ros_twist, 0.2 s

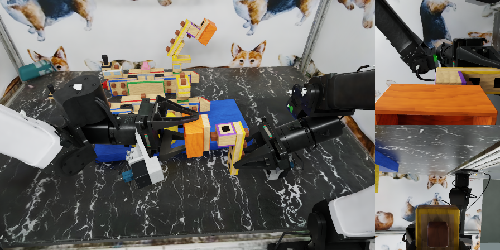R 157 -155 127, -4 91 -41, -100 -7 -5, 31. L 156 -62 210, -12 -99 4, 6 -5 -100, 64. Camera -158 -35 505, 74 -4 -67, -6 -100 0

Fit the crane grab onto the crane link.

right_twist: {linear: {x: 0.000, y: 0.000, z: 0.000}, angular: {x: 0.00, y: 0.00, z: 0.00}}
right_gripper: {position: 0.000}
left_twist: {linear: {x: 0.007, y: -0.004, z: 0.004}, angular: {x: -0.02, y: 0.04, z: 0.03}}
left_gripper: {position: 0.023}
